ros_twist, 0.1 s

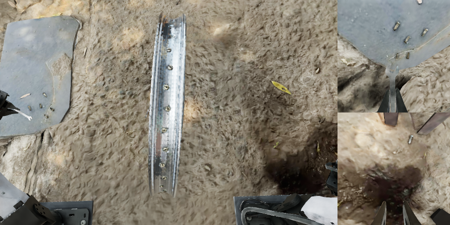R 67 -512 127, -40 -22 -89, -74 65 17, 22. L 383 560 23, 10 -27 -96, 86 -47 22, 7. Camera 60 -1 870, 33 -2 -94, -3 -100 1

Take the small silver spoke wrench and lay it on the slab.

right_twist: {linear: {x: -0.089, y: -0.067, z: -0.085}, angular: {x: -0.45, y: 0.29, z: -0.30}}
right_gripper: {position: 0.023}
left_twist: {linear: {x: 0.032, y: 0.092, z: -0.107}, angular: {x: 0.26, y: 0.00, z: 0.23}}
left_gripper: {position: 0.000}
